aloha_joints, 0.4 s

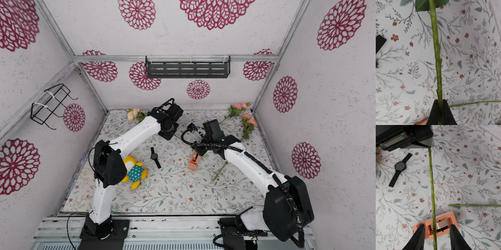R joints 24 85 63 -29 -16 -17, 336 -99 166, 45 49 -75, 74 -68 0, 32. L joints -36 126 119 -62 -15 -90, 433 35 142, 43 1 -90, 75 -56 35, 3. Camera -61 -60 797, 64 -1 -77, -1 -100 0
[-0.630, 2.205, 2.080, -1.090, -0.259, -1.577, 0.04, 0.419, 1.481, 1.096, -0.513, -0.277, -0.297, 0.35]

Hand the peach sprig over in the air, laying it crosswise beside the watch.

[-0.529, 2.286, 2.113, -1.093, -0.314, -1.731, 0.00, 0.346, 1.423, 1.042, -0.548, -0.171, -0.130, 0.36]
